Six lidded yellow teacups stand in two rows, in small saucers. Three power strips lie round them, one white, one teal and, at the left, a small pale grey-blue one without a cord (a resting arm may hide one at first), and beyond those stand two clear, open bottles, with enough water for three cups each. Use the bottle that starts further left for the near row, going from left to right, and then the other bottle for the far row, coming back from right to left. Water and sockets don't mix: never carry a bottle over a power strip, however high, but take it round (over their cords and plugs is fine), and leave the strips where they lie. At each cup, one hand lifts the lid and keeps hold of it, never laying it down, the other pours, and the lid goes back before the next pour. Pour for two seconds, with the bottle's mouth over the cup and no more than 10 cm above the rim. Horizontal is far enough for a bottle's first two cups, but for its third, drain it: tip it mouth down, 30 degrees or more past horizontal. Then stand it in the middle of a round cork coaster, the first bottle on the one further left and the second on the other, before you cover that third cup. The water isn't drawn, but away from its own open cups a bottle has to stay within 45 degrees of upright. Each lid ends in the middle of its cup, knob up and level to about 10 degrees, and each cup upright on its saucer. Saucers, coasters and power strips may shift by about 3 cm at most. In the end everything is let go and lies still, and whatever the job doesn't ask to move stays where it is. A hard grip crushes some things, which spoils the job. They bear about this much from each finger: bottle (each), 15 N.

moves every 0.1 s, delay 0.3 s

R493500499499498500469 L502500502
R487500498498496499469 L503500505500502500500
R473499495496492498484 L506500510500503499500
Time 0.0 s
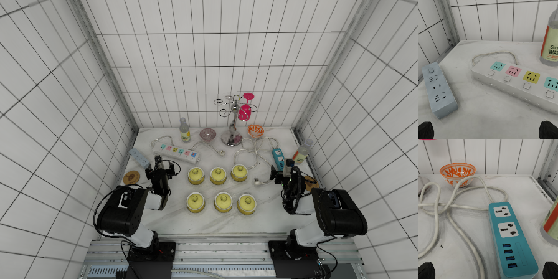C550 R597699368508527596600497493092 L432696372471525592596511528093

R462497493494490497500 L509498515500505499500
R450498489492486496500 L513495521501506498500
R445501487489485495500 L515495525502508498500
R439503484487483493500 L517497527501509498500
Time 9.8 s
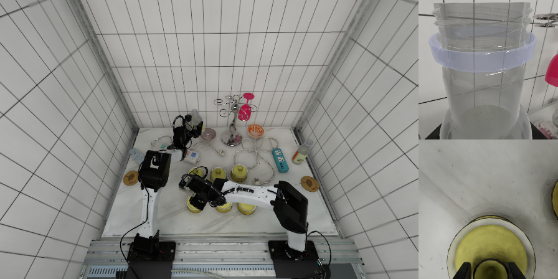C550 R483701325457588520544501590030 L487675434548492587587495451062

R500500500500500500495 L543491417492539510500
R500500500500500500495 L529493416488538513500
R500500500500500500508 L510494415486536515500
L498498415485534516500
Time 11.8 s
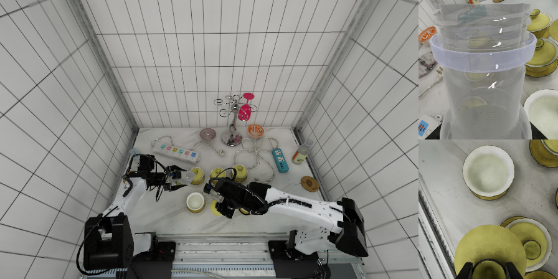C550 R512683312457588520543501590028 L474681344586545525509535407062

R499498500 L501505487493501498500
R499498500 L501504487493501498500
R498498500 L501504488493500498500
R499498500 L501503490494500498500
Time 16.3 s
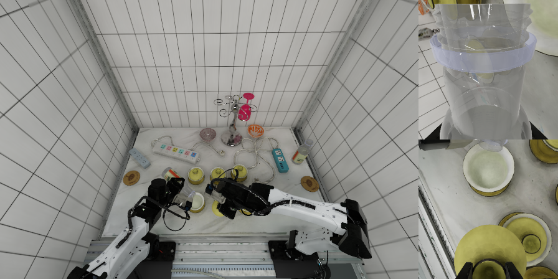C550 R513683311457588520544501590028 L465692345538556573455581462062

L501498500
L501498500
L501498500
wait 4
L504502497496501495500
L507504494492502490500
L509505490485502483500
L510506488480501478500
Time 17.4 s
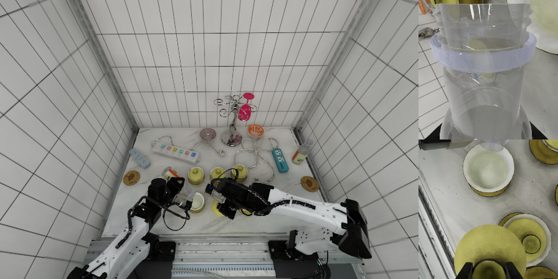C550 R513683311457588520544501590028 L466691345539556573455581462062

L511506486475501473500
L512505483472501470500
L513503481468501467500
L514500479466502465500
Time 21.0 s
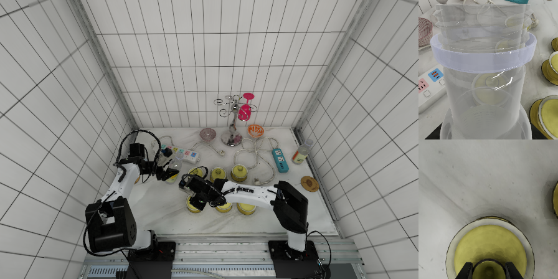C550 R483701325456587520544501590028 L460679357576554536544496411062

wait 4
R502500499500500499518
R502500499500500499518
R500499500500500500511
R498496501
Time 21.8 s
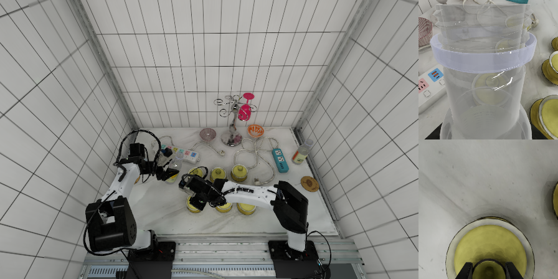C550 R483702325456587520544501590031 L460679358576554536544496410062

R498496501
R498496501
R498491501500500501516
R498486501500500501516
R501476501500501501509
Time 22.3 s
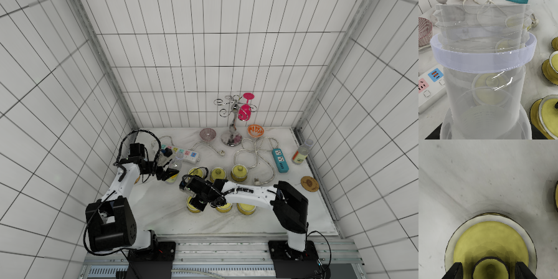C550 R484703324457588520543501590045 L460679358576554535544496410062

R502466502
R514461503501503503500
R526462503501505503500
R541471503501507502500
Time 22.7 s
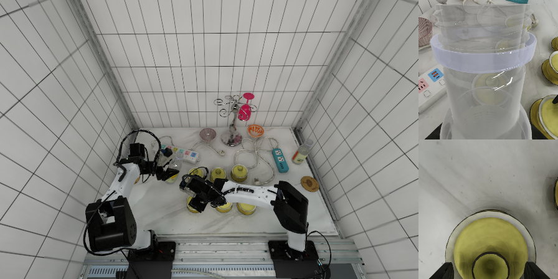C550 R485701324459589519543501590061 L460679358576554535544497410062

R552485501500508499500
R557499500499509498500
R557504501499509498500
R552508502500509499500
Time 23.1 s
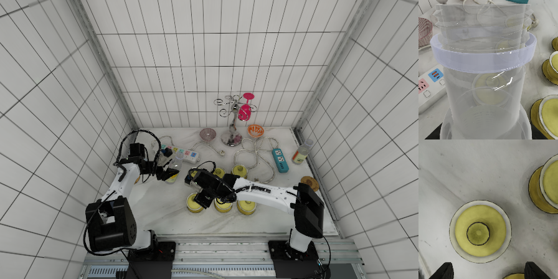C550 R493690325456587522547501588061 L460679358576554536544497410062

R545509503500508500500
R531514504501506501500
R519517504501504502500
R506519504502502502500
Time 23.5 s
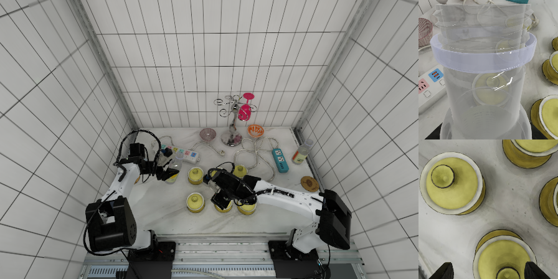C550 R512691324461589525554501584061 L460679358576554536544497410062

R499518504502501503500
R494512505503501503492
R493509505502500503492
R494506505502500503500
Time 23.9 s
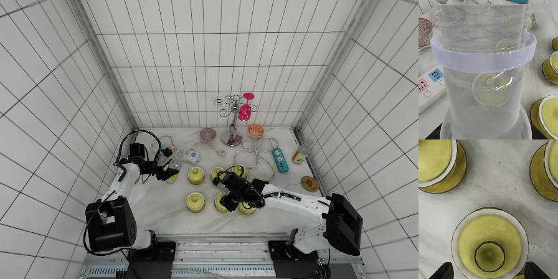C550 R520698324464590525558501581061 L460679358576554536544497410062

R496506504
R497506503
R498505503
R498504503
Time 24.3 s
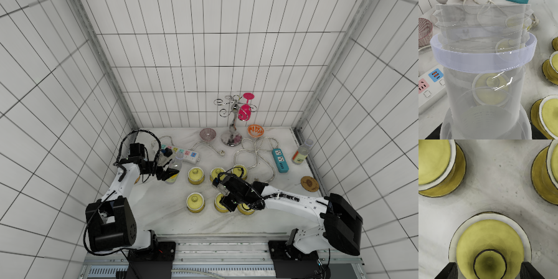C550 R519700324461588527558501581054 L460679358576554536544497410062

R498505502
R499505501
R500504500
hold
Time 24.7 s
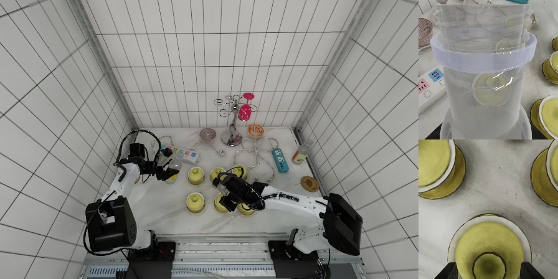C550 R519700325460587528558501581054 L460679358576554536544497410062

hold
hold
R500500500500501499467 L504499499502500500500
R500500500500501499467 L507498499503501500500
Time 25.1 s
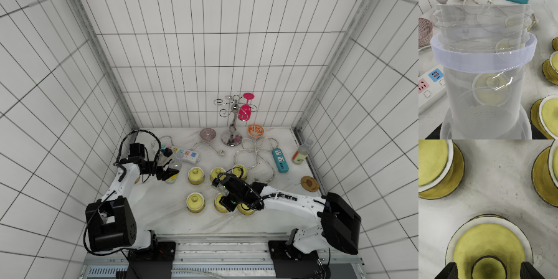C550 R519701325461588528558501581054 L460679358576554536544497410062

R500500500499500500483 L515497496505502500500
R500500500500500500494 L521496491506503500500
R500497500500500500494 L529495487509505500500
R501494500500500500494 L533493487511506500500
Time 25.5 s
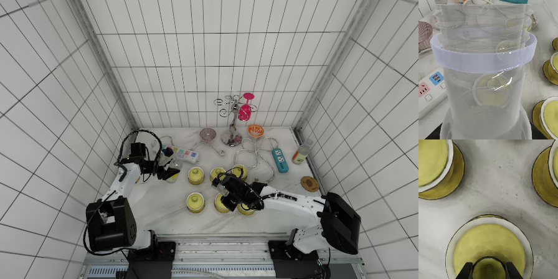C550 R519701325461588528558501581027 L462678358577554536543499410062

R500484499500500500504 L537494487513507500500
R500474499 L540494487514508501500
R508462494 L543495487516508501500
R515454490 L544496488517508501500
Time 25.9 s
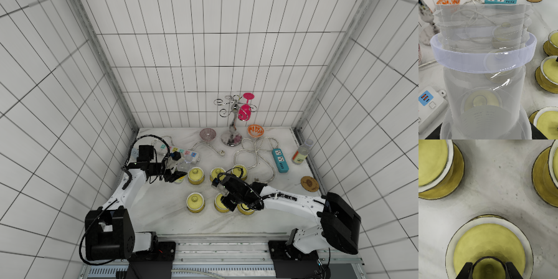C550 R519701325461588527558501581027 L473677354580550533534507406062

R533455477 L544500488518508501500
R547460467 L544502489519508501500
R557471459 L541506489517507501500
R563485455498500497500 L537507489515507501500
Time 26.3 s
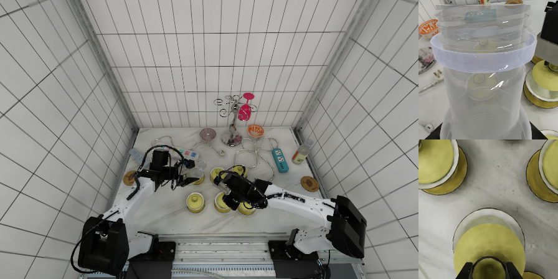C550 R521695324462588527558501581027 L487676349584547528522519404062

R554496462497500495500 L528509492511504501500
R542501469497500495500 L520512493507503501500
R526503481497500496500 L509511498504500501500
R515504488498500497500 L502507502503498501500
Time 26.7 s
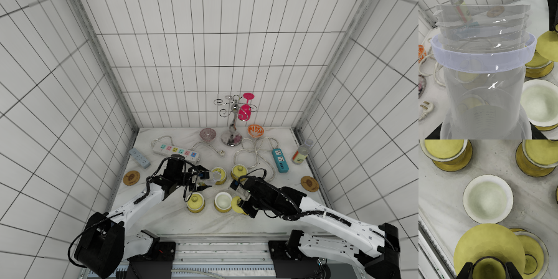C550 R537682313457585530558501581027 L504678341587545521505534406062

R507502494 L498503504502497500500
R504501496 L498503503502497500500
R503500497 L498503502
R502499497 L498504502
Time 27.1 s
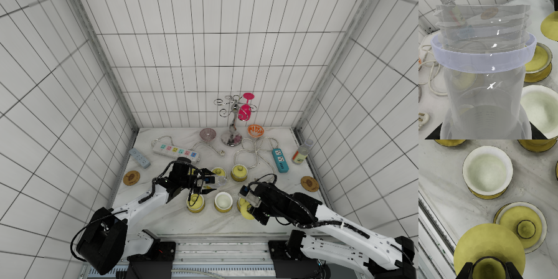C550 R545682307460588528558500581027 L508680340587545520502537407062

R502499498 L498503501
hold
hold
L500498500
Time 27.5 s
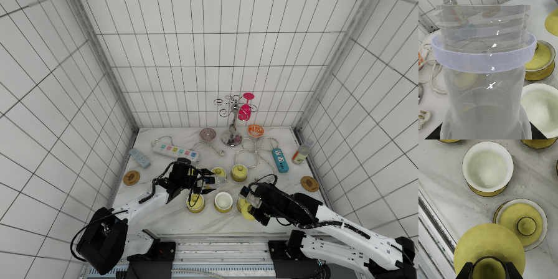C550 R545683307461588527558500581027 L508681340587545521503538408062

hold
hold
hold
hold
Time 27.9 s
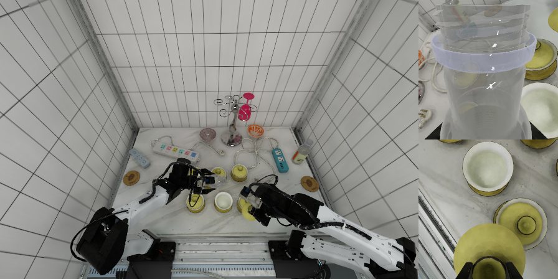C550 R546683307461588528558500581027 L508682341586545523504538408062

L497505503506498507500
L494513506511496514500
L488520507519493524500
L482524507524491533500
L477519507527490537500
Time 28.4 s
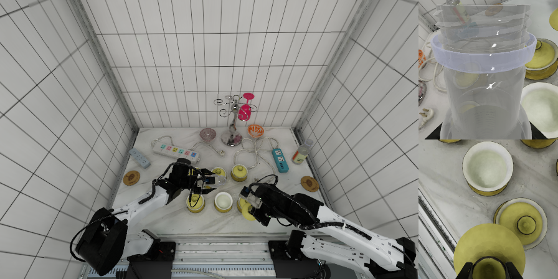C550 R546683307461588528558500581027 L508681341586545524505539408062

L473515509528489540500
L471512512528488539500
L473508513527488538500
L476506513525489534500
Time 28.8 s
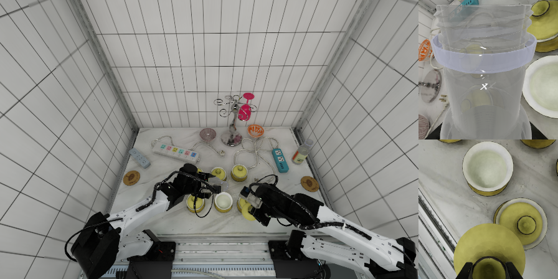C550 R546683307461588528558500581027 L507684341573557538497558419062

L479504513524490532500
L482506512520492528500
L486509511517494526500
L489510509512495520500
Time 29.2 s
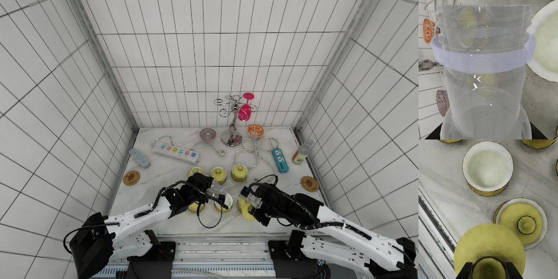C550 R546683307461588528558500581027 L502686340547564560477575438062

L492509507509497516500
L494506505506498510500
L496505504503498506500
L497504503502498504500
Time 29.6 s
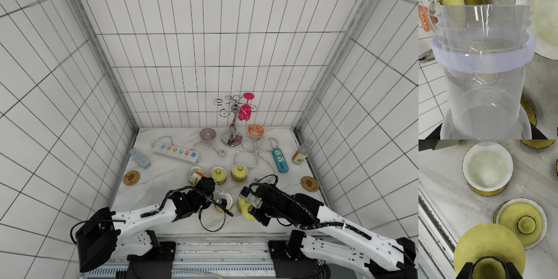C550 R546683307461588528558500581027 L500688341531563571462577448062

L497504503501499504500
L498504503501499504500
L498504503501499504500
L498504503501499503500
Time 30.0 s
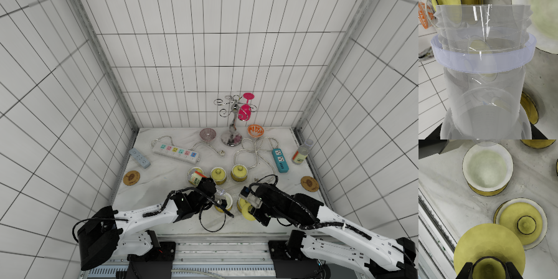C550 R546683307461588528558500581027 L499688342528562573460577450062

L498503503
L499501502
hold
hold
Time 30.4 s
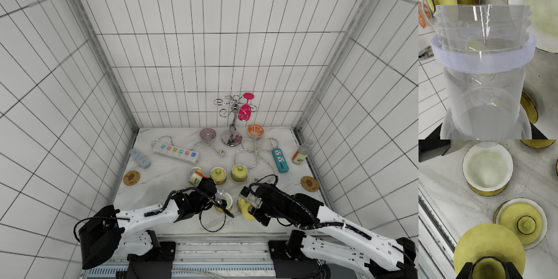C550 R546683307461588528558500581027 L499689342527563573458576450062

hold
hold
hold
hold
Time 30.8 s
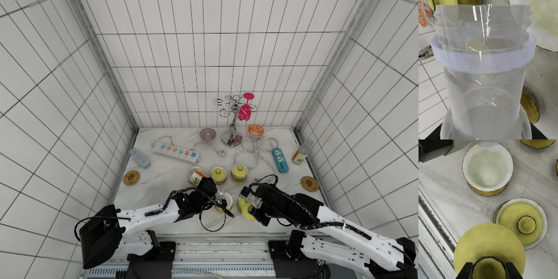C550 R546683307461588528558500581027 L499689342526562574458576451062

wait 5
L504499497495502494500
L508498493491503489500
L513494490486505479500
L516488487482507471500
L519483486478508464500
L523479484475510460500
L528478482471512457500
L530477480469515455500
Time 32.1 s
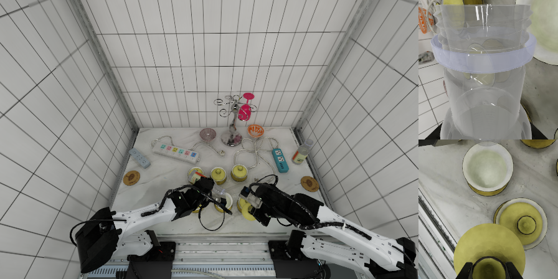C550 R546683307461588528558500581027 L500689341538565566470576443062

R493501504 L527474483467515455500
R487502509 L523471486466514456500
R470505521 L514468501466510461500
R455505532 L505467513466507465500
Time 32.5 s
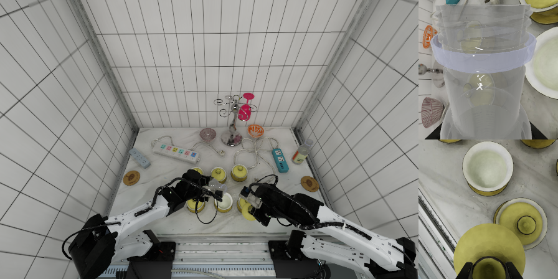C550 R546683307461588528558500581027 L504687341564560548495566425062

R441504542502501503500 L498462526470504470500
R433500548504501506500 L497456534476502473500
R442497543505501508500 L498457530482503479500
R452499536505501508500 L499463526485503483500
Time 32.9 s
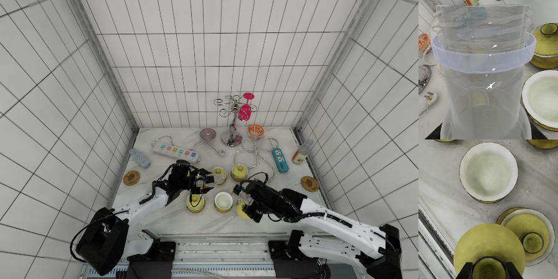C550 R538688311466591524558500581027 L504685345583547531514535408062

R470504524504501506500 L501468518488504488500
R481509516503500505500 L501474512489504491500
R488511511502501504500 L503478506491505494500
R492516508502500503500 L504480504493505496500
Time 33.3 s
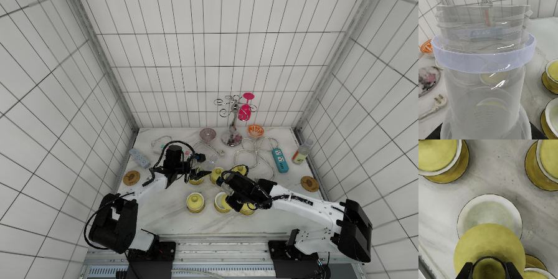C550 R523692322464590525558500581027 L501676359589536528524517404062

R496519505 L506482501495505498500
R497518505 L507483499497505499500
R497513505 L507485496499506499500
R496510505 L507487494500506499500
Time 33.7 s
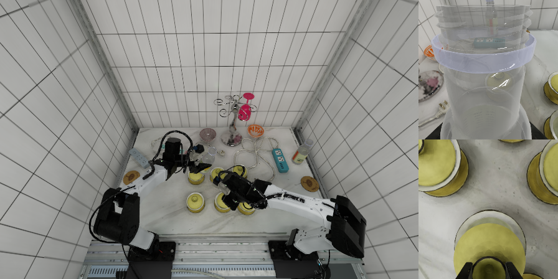C550 R520696324461588527558500581027 L501670364590534526524511403062

R497508505 L507489494500506499500
R497507504 L508489493500506499500
R498505504 L508489494500505499500
R499504503 L507491494500505499500
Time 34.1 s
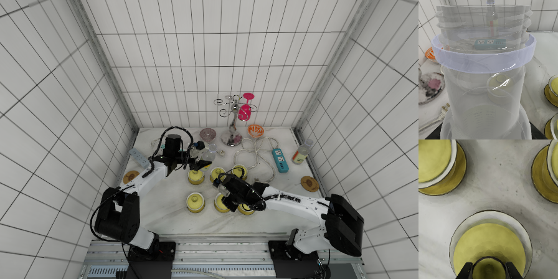C550 R520700324461588527558500581027 L502668365590535526523511403062

R500504503 L505492495500504498500
R500504502 L504492496500504498500
R500505502 L504492496500504498500
R500504502 L504492496500504498500
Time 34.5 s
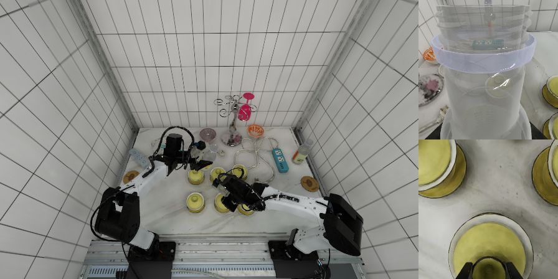C550 R519700324460587528558500581027 L503667364590535524522511403062

R501503502 L504492496500504498500
L503494496500503499500
L502497496
L501500497
